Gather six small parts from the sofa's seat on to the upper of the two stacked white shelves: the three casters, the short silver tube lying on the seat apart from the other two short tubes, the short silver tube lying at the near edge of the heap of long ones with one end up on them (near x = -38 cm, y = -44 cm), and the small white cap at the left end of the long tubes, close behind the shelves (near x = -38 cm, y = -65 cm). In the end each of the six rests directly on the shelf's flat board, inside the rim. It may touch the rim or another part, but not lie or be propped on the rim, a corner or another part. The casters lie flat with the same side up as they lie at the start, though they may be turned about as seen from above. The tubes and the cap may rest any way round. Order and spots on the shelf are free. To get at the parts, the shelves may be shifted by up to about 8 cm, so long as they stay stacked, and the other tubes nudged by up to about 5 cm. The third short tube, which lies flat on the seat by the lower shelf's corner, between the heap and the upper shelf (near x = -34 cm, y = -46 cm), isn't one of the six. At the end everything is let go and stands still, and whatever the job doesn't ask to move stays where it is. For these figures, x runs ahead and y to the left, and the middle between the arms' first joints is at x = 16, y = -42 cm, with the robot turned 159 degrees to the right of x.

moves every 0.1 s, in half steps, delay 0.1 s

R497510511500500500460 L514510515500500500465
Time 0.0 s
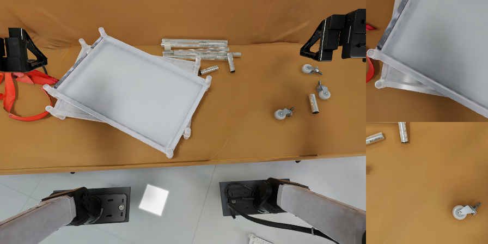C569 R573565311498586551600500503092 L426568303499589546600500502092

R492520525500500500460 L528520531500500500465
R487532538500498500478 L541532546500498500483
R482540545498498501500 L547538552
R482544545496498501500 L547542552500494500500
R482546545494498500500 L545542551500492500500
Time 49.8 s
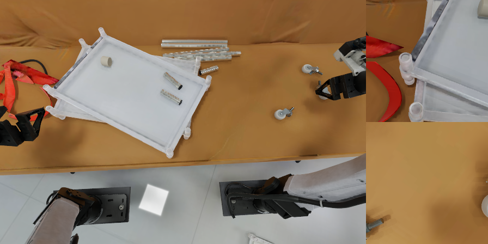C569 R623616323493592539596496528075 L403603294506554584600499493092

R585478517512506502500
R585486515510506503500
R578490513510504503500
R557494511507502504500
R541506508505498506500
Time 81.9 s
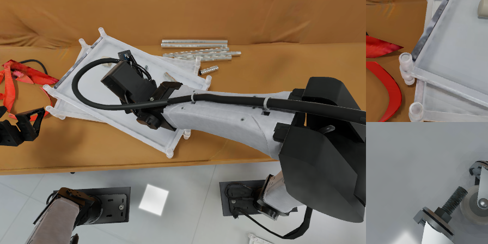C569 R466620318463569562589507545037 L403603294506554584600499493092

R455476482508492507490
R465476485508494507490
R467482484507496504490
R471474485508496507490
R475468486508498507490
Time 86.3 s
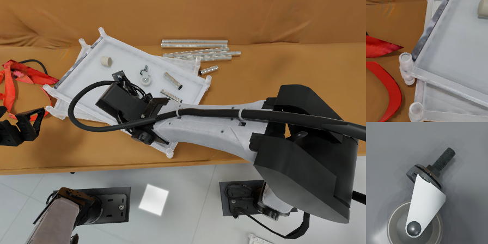C569 R466626309467575558587501549074 L403603294506554584600499493092

R579420507506542514500
R585430509506546514500
R590438513506548514500
R593440516507550512500
R595444518507550512500
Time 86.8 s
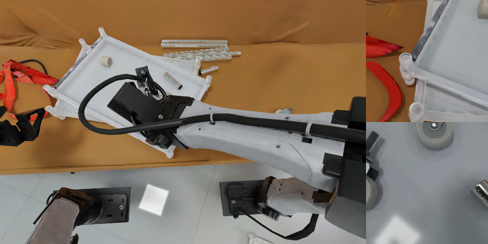C569 R482620306481577561596502529074 L403603294506554584600499493092

R593448518508550515500
R593452518508550515500
R593454516509550513500
R594458514509550511500
R594460514509550511500
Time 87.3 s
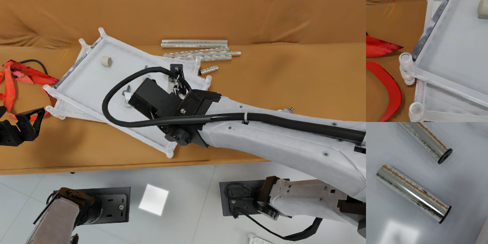C569 R501618306499579562600501501074 L403603294506554584600499493092

R594462514511548512500
R594464514511548512500
R595466512509548511500
R595468512510548509500
R593470511510546509500
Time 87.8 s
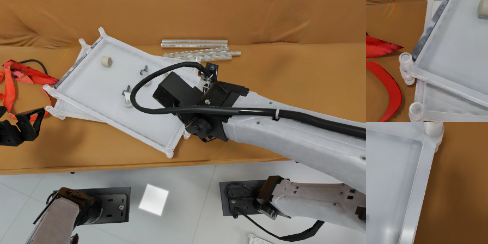C569 R520617306516580557596500472074 L403603294506554584600499493092

R593472511510544507500
R593474511510544507500
R593476509511544505500
R594476507511544505500
R594476506509542505500
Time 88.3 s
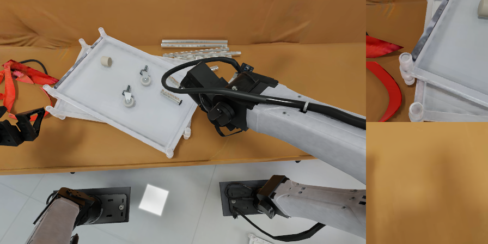C569 R539617306531582548584500446074 L403603294506554584600499493092

R593476505511542505500
R593476505511542505500
R591478504510540503500
R591480504510540503500
R589484502508540502500
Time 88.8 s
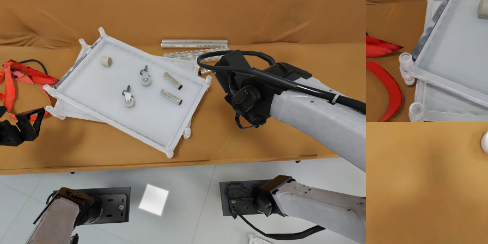C569 R557617307543582538566500425074 L403603294506554584600499493092

R590486500508540502500
R587492501506536502500
R581496501504530501500
R558496503504520499500
R546502508502508499500
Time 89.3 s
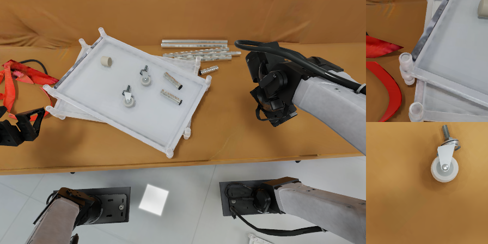C569 R575618306550583525544500410074 L403603294506554584600499493092

R539506508
R538506505499500496500
R530502503
R525500506
R524500505501500496500
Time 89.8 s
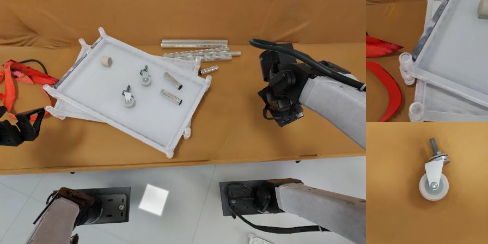C569 R581621306551584522541499409074 L403603294506554584600499493092

R522502504
R519500506
R517500505
R517500507501498498500
R513498506
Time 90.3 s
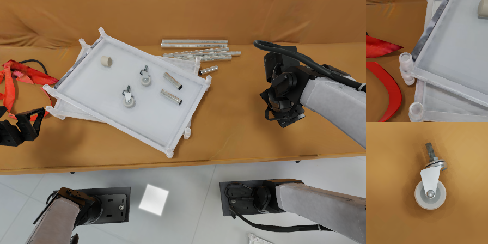C569 R584624306551584520540498409074 L403603294506554584600499493092

R511494505
R508488507505500497500
R508488507507500496500
R508486507507502496500
R509486505506502495500
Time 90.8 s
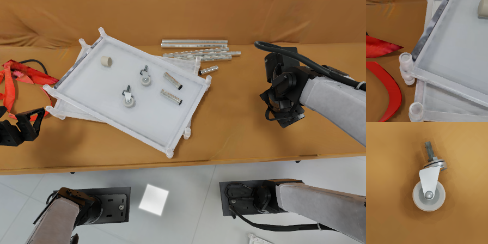C569 R584625306550584519541496409074 L403603294506554584600499493092

R508486507506502495500
R508484507507502496500
R508484507507502496500
R508484507507502496500
R508484507507502496500
R508484507507502496500
R508484507507502496500
R520504508507502496500
R533524510507502496500
R543548504
R541558502495498496500
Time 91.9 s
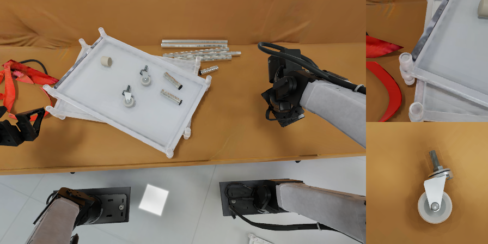C569 R587628309551583523539502408074 L403603294506554584600499493092

R528546498492496498500
R523538499492494500500
R522532504496494501500
R522534504496496501500
R513526500496496501500
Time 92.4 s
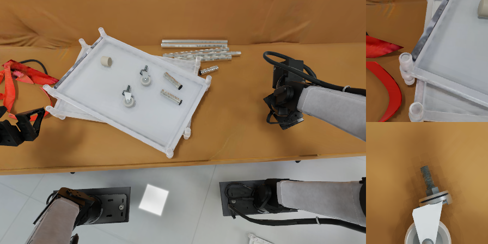C569 R593637310552583522539500408074 L403603294506554584600499493092

R510520501
R511518503
R511518503
R508514500
R508512502
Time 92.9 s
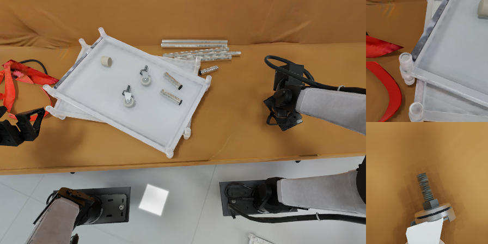C569 R596641310551583521540499408074 L403603294506554584600499493092

R509514505
R508512502
R506512500
R506508502
R506506502500498500460
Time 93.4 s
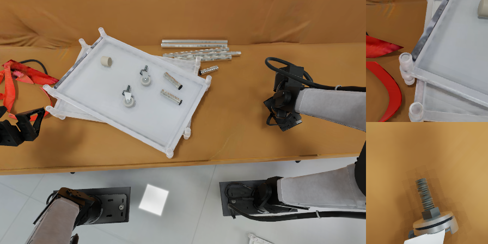C569 R597644311551583521540499408074 L403603294506554584600499493092

R504504499498498499460
R502502499498498499460
R502502501498498499464
R502502501500498500464
R502502499500500500464
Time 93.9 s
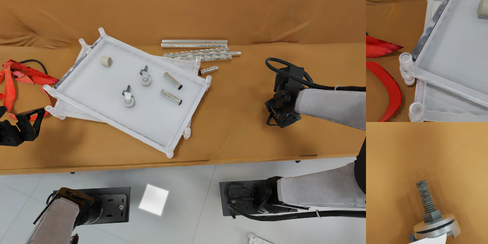C569 R597644311551583522540499409037 L403603294506554584600499493092

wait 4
R490480497
R478460496
R457442496500490500490
R440428511509480498490
R433422528517466499490
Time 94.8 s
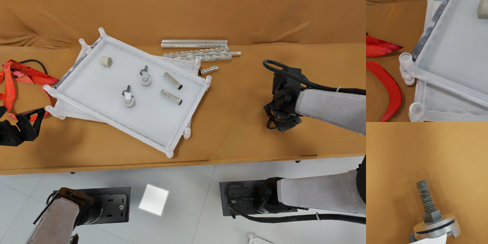C569 R593642305550585516543492410037 L403603294506554584600499494092

R430428525516460501490
R426442515510452501490
R422454503504448499490
R421462499502446501490
R421462497502444501490
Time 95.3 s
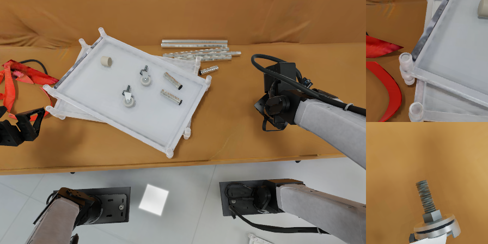C569 R580632308542584535566498425037 L403603294506554584600499494092

R420464497502444501490
R418466496502444501490
R416468495502444501490
R416468494502444501490
R416468494502444501490
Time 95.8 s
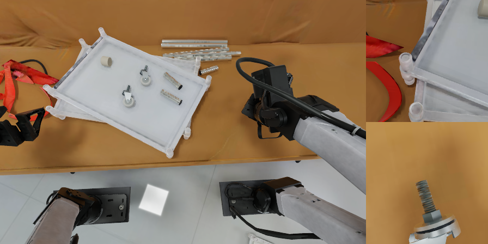C569 R565626307527584547588499452037 L403603294506554584600499494092

R416468494502444501490
R414468495504444501490
R411464496505442504490
R411460496505442504490
R409456498505442504490
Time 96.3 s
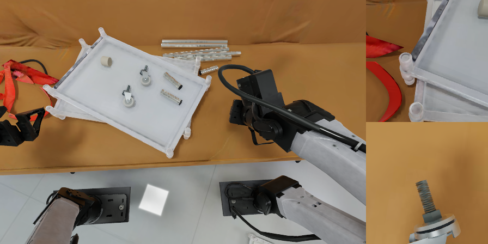C569 R550624305510585552599498485037 L403603294506554584600499494092

R406452501507442504490
R402446506508442507490
R400446505508442507490
R399450503508442507490
R397452502508440509490
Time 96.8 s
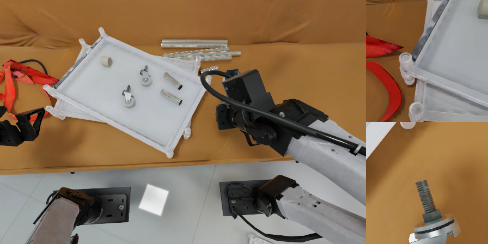C569 R536622303491586551598498520037 L403603294506554584600499494092

R397452502508440509490
R395452502508440509490
R392454499508440509490
R392454499507440511490
R392456499507440511490
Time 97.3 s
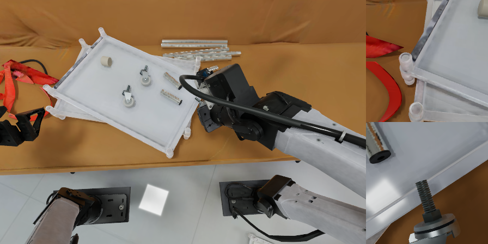C569 R520620303475586544585498552037 L403603294506554584600499494092

R392460499507438511490
R390464496507438511490
R393474495507438511490
R394480493507438512490
R418476494505454512490
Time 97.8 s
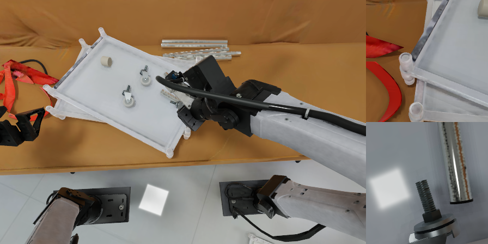C569 R504621303461586532563500578037 L403603294506554584600499494092

R428482495505462512490
R432484498507470512490
R434490499505474512490
R447484496503480509490
R454480501505486510490
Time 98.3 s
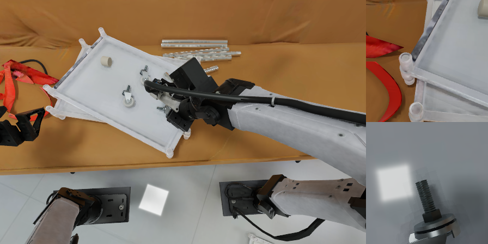C569 R495626302455586523547501588037 L403603294506554584600499494092

R455478503507490512490
R457482504505492512490
R465486500503492509490
R468490496502492507490
R470492495502492507490
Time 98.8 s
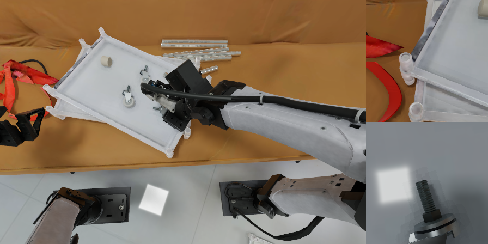C569 R492628303453585523545500589037 L403603294506554584600499494092

R473494494500492506490
R477494493500494506490
R478496491500494506490
R478494491500494506490
R483496488499494504490
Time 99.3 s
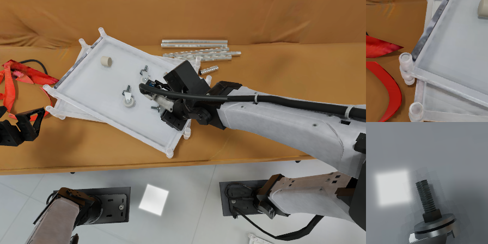C569 R491629304452584524545500589037 L403603294506554584600499494092

R483494487499494504490
R483494487499494504490
R483494487499494504490
R483494487499494504490
R485494487499494504490
R485494487499494504490
R486494490499494504490
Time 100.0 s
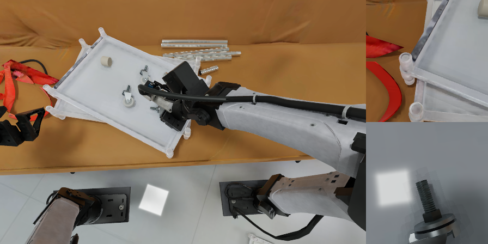C569 R490629303452584524544500590037 L403603294506554584600499494092

R488494490499496504490
R488494490499496504490
R488494490499496504490
R488494492499496504490
R488492492499496504490
R492494493
R491494495
R491494495
R493494496
R493494496
R491494495
R493494496
R493494496
R493494496
R493494496
R493494496
R493494496
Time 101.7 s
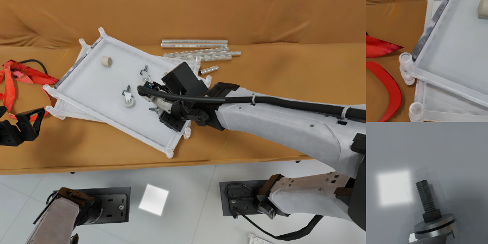C569 R489629303451584523543501590037 L403603294506554584600499494092

R494494498
R496494499499498502533
R498494501499500502533
R498494501500500500527
R499494504
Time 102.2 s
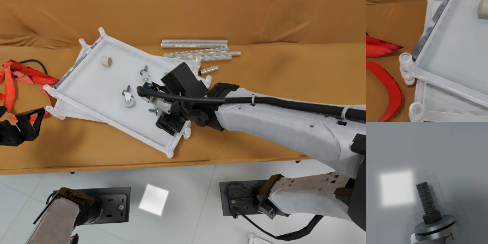C569 R489629302450584522542502591068 L403603294506554584600499494092

R499494504
R499494504
R499494504
R504472501
R507450498
R506418502505500504500
R505394504510500509500
R508382502511500512500
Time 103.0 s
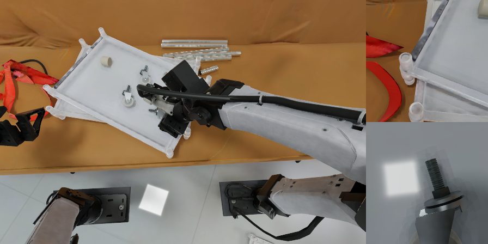C569 R492626299454587518542504591069 L403603294506554584600499494092

R513386498512500510500
R524398489510500509523
R532406483510502509523
R532426483508502509511
R524442490508500507500
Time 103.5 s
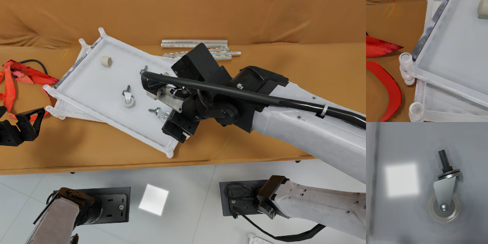C569 R497610293452586519541503591091 L403603294506554584600499494092

R518460495507500506500
R517468499507502504500
R519470499507502504500
R518478501505502504500
R519484499
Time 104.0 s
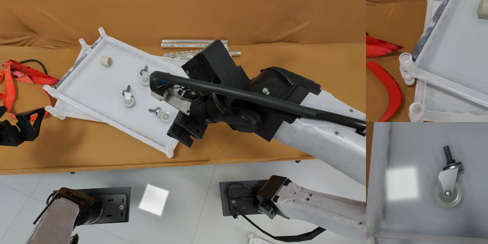C569 R500605290450584520541502591091 L403603294506554584600499494092

R521490498
R525494493
R523498494
R520502498
R515502500
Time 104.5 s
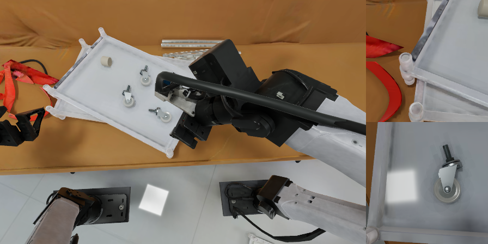C569 R501603289449583521540502591091 L403603294506554584600499494092

R515502500
R515502500
R515502500
R515502500
R514502502
R510500503
R506500502
R504500499
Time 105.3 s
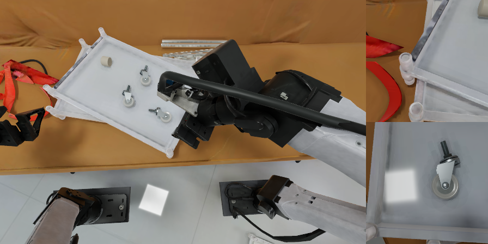C569 R503603289449583522541502591091 L403603294506554584600499494092

R504502499
hold
hold
hold
hold
hold
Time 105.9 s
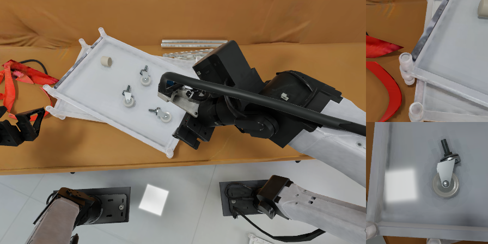C569 R503603289449584521541502591091 L403603294506554584600499494092

hold
hold
hold
hold
hold
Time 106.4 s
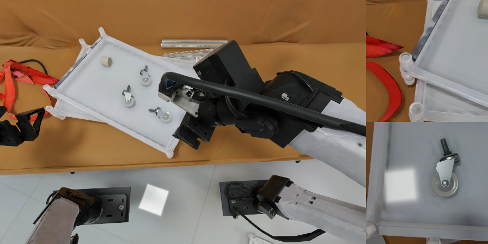C569 R503603289449584522541502591091 L403603294506554584600499494092

hold
hold
hold
hold
hold
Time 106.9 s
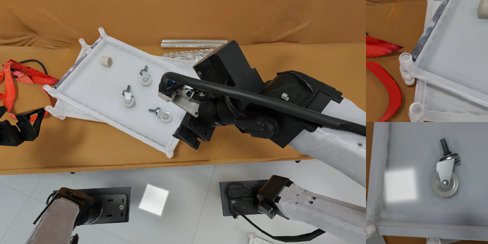C569 R503603289449584522541502591091 L403603294506554584600499494092

done
